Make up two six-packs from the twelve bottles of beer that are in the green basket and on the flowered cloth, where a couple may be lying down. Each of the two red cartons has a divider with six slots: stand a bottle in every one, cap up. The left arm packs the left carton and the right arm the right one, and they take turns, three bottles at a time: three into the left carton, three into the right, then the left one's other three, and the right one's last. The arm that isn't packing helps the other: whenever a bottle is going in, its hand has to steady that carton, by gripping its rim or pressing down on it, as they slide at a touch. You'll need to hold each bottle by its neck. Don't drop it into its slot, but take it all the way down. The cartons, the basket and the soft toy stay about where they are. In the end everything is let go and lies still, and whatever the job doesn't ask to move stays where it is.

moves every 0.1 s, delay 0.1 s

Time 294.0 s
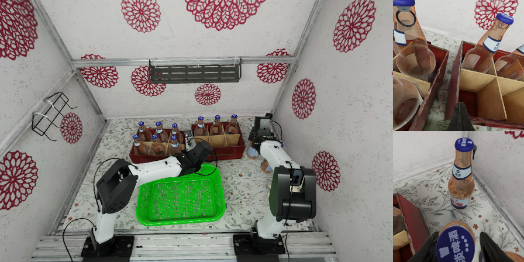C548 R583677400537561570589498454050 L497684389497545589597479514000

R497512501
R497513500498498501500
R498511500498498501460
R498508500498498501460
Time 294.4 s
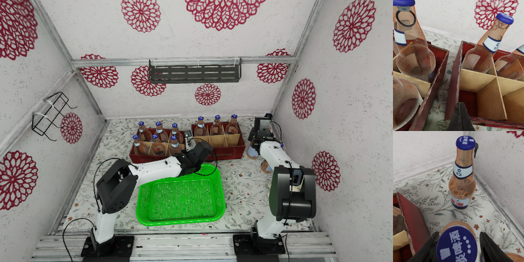C548 R583678401536561571590499455044 L497684389497545589597479514000

R500505499499500500461
R500505499499500501462
R500505499499500501462
R500505499
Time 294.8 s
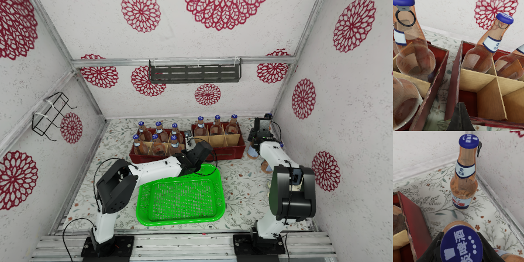C548 R582678401535561571590499456038 L497684389497546589597479514000

R502486505505501500490
R503467511512502498490
R504452515517502498490
R504437518522502497490
R503427511516502498490
R503428510516502498490
R504428511517502498490
R504429514520502497490
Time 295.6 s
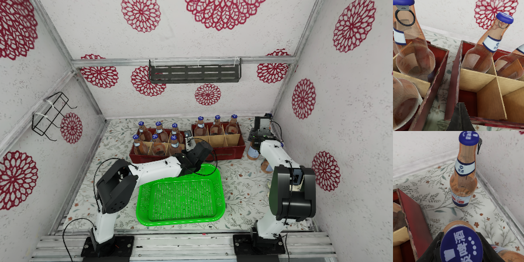C548 R582678400535564569590498457038 L497684389498546589597479514000

R504429515521502497490
R504429515521502497490
R504429515522502497490
R505429516522502497490
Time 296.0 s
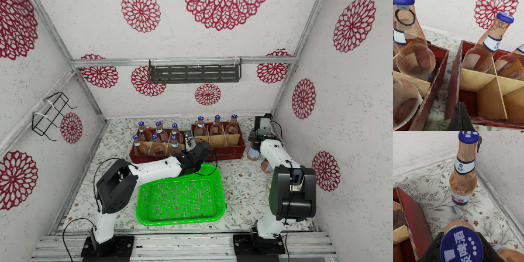C548 R582678400534565568590497457038 L497684389497546589597479514000

R504420509517502497490
R504425509516502497490
R503421505513502498490
R502429501508502498490
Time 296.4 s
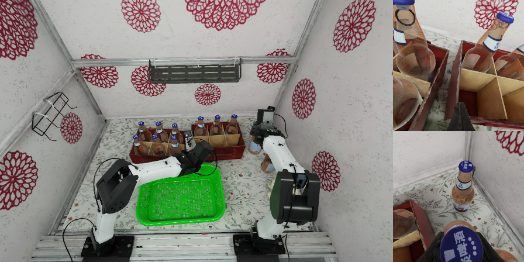C548 R582664401535560572590500457038 L497684389497546589597479514000

R503429502507502498490
R503426506509502498490
R503446508508502498490
R504469509507502499490
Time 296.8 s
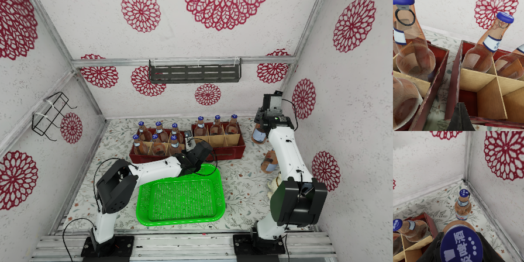C548 R582641401535555576590502457038 L497684389497546589597479514000

R504494510503502499490
R503507509
R503506510
R503501513504501499490
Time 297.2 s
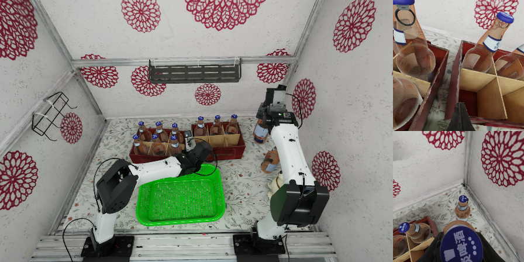C548 R582637400536555576590502456038 L497684389497546589597479514000

R503497514506501499490
R502492512507501499490
R502490510507501499490
R502490507506501499490
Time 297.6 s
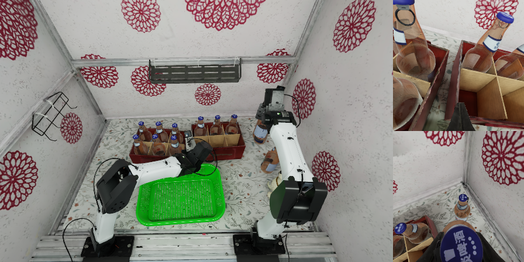C548 R583639401536555575590501456038 L497684389497546589597479514000

R501493505505500500490
R500496504503500500490
R499499502
R500499502
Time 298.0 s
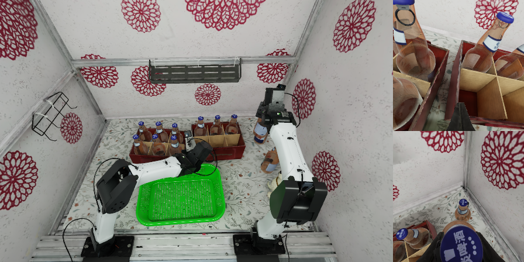C548 R583637402537552577589502455038 L497684389497546589597479514000

R500498502
R499497502
R499496502
R500496502
R487494503501492500490
R475493503500484501490
R461489503499477501490
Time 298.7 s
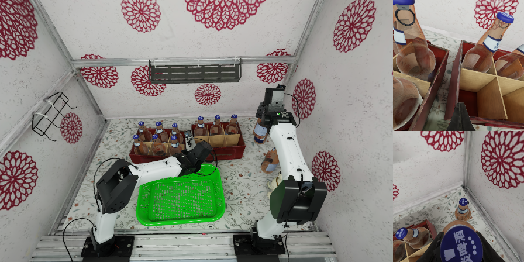C548 R583638403536553577590502456038 L497684389497546589597479514000

R452485501499472501490
R447480498499470501490
R443475495500469501490
R442471493501468501490
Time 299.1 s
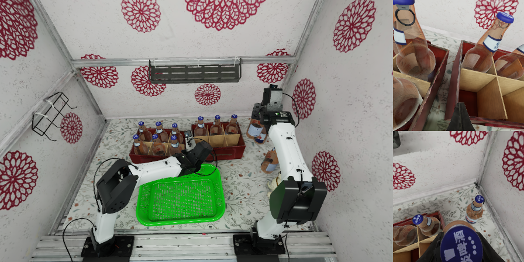C548 R574639404520556580597503474038 L497684389497546589597479514000

R443470492502468501490
R443473491502468501490
R443477490501468501490
R444482490500469501490
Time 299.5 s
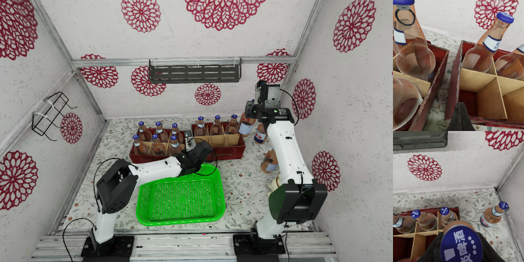C548 R561634403500556583600503499038 L497684389497546589597479514000

R445485491499469501490
R449490493498471500490
R453493495498473498490
R450495492498471499490
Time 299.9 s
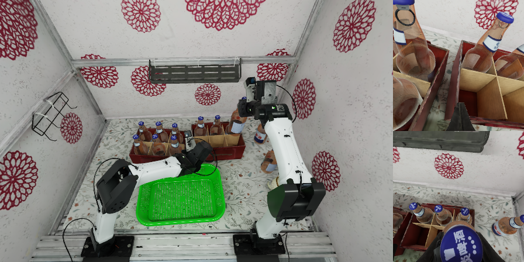C548 R549631403482556581598502520038 L497684389498546589597479514000

R445495490498468500490
R441495488498466501490
R438495486498465502490
R438498484498464502490
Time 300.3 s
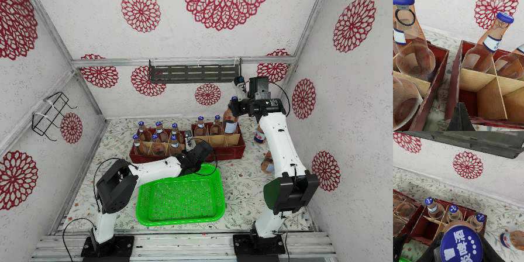C548 R538631404468558575592499540038 L497684389498546589597479514000

R439501482497464502490
R441504481496465502490
R442507479495465502490
R442507479496465503490 L502503502501500500500
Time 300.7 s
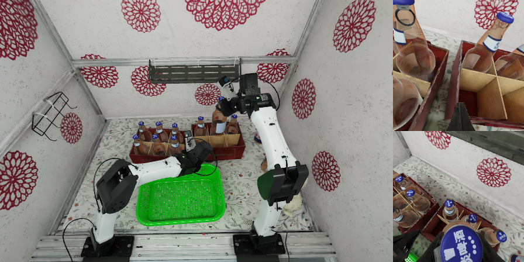C548 R524633405452560564579497562038 L497684389498546589597479514000

R445506478496467503490 L505506504
R455503476496472504490 L505507504501500499500
R462504476495476505490 L503513504
R468504475494479505490 L502516503
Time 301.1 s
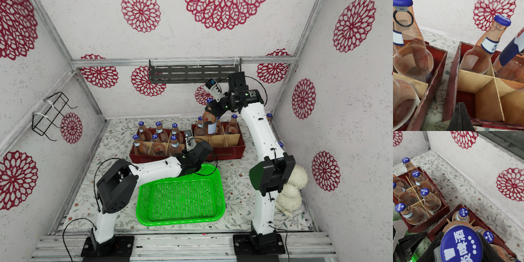C548 R513636406442561553564494576038 L497683390498544590596477513000

R471505476494481505490 L502518502
R475502476494483505490 L502517501
R478503476495485506490 L501517501
R480501477496486507490 L500517500
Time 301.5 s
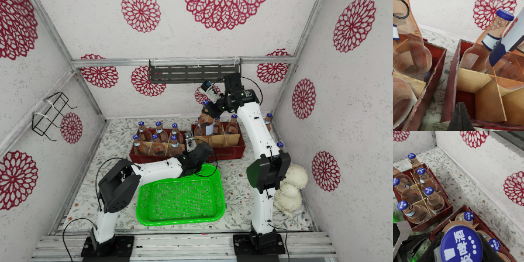C548 R510639407440563549559494580038 L498686390499544590596476513000

R481501478496487507490 L500518500
R482501476496487507490 L500519500
R483497474496488507490 L500519501499499503500
R483496473496488507490 L499519500498499503500
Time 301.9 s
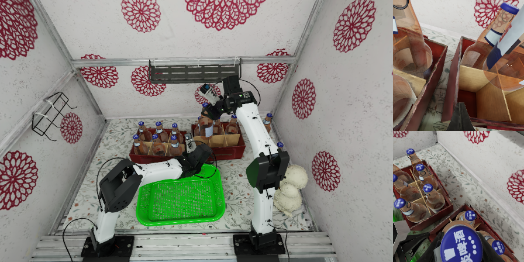C548 R509643407440564548558495581038 L498688390499544590596476513000

R483491471496488508490 L499520500498500504500
R483486471498488508490 L498520500497500504500
R483481472499488508490 L498520499497500504500
R483478471499488508490 L498520499497500504500
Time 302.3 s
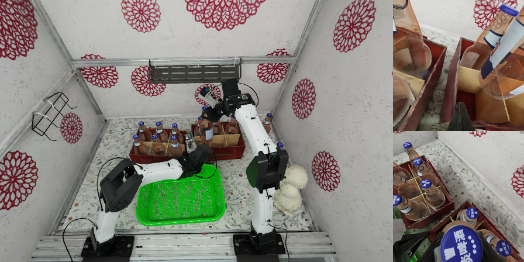C548 R509648407440566546558497581038 L498688391499543590596475513000

R483476471500488509490 L498520498497500504500
R483476471500488509490 L498520499497500505500
R484477472499488509490 L498520498496500505500
R485482476498489508490 L498519497496500505500
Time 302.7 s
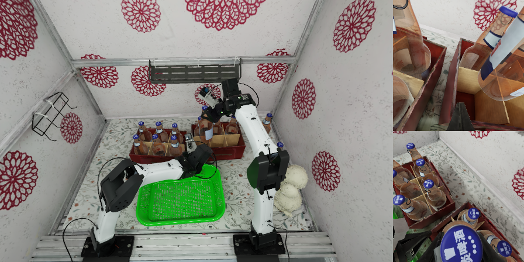C548 R508645406439564545557496582038 L498688391498541591596474514000

R488491481496491507490 L498519497495501505500
R491499487495494505490 L499519496495502505500
R495502493495496503490 L499519496494502505500
R497502497497498502490 L499519496494502505500
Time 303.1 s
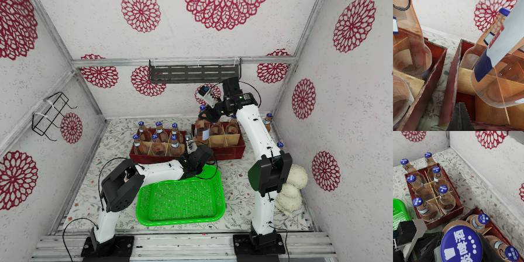C548 R506641401432561541551499586038 L498688391497540591596474514000

L499519496494502505500
R499501502 L499519496494502505500
R500502503 L499519496494502505500
R500502503 L499519496494502505500
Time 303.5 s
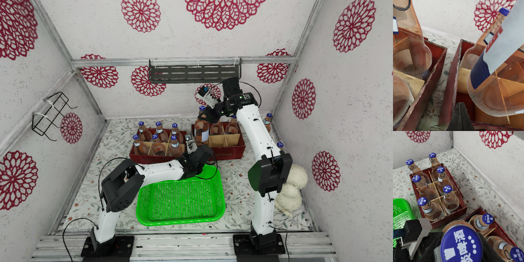C548 R505641400431561539549501587038 L498688391497540591596474514000

R500502503 L499519496494502505500
R500502503 L499519496494502505500
R500504504 L499519496494502505500
R500506505 L499519496494502505500
R500508506 L499519496494502505500
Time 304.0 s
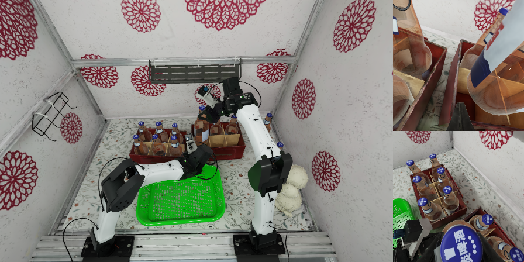C548 R505641400431561539549501587038 L498688391497540591596474514000

R500509506500500500490 L499519496494502505500
R500512507501500500490 L499519496494502505500
R499516507 L499519496494502505500
R499520507 L499519496494502505500
R500522504 L499519496494502505500
R500519502 L499519496494502505500
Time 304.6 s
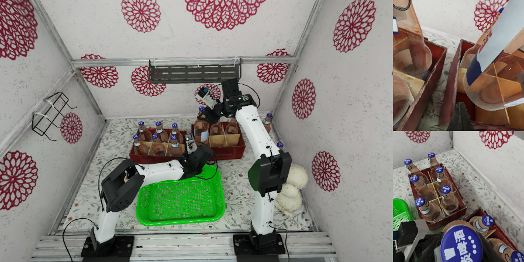C548 R504644401430561538549501587038 L498688391497540591596474514000

R500515501 L499519496494502505500
R501509500 L499519496494502505500
R502504498503501500490 L499519496494502505500
R502502497503501500490 L499519496494502505500
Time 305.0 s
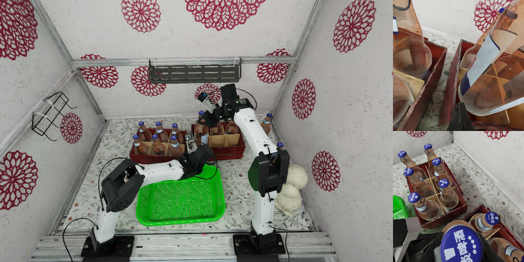C548 R504651402431562537549503587038 L498688391497540591596474514000

R502501495 L499519496494502505500
R502499494 L499519496494502505500
R503496495 L499519496494502505500
R503494495 L499519496494502505500
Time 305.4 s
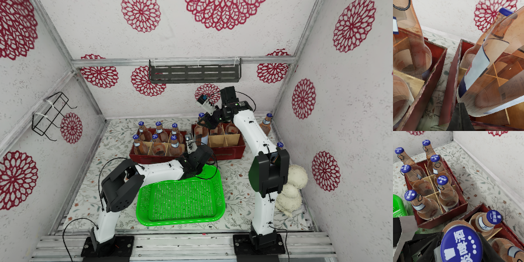C548 R504654402431562537549503587038 L498688391497540591596474514000

R503492496 L499519496494502505500
R502493495 L499519496494502505500
R503493495 L499519496494502505500
R503494495 L499519496494502505500
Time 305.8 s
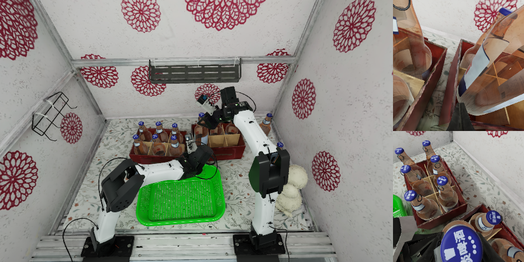C548 R504654402431562537549502587038 L498688391497540591596474514000

R503494496 L499519496494502505500
R502496498 L499519496494502505500
L499519496494502505500
R501504502 L499519496494502505500
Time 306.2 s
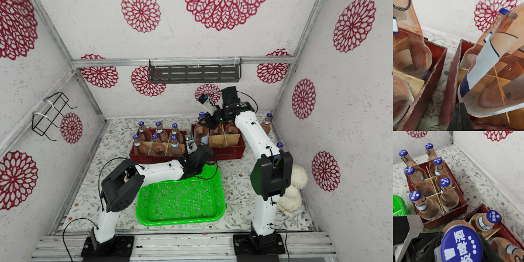C548 R505651400430560539549501587038 L498688391497540591596474514000

R501505502 L499519496494502505500
R501504502 L499519496494502505500
R501503502 L499519496494502505500
R501502502 L499519496494502505500
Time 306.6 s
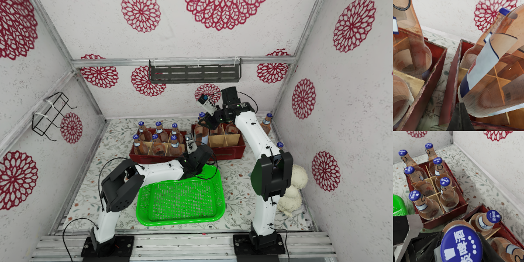C548 R505651400430561539549501587038 L498688391497540591596474514000

R500502502 L499519496494502505500
R500502502 L499519496494502505500
R500502502 L499519496494502505500
L499519496494502505500
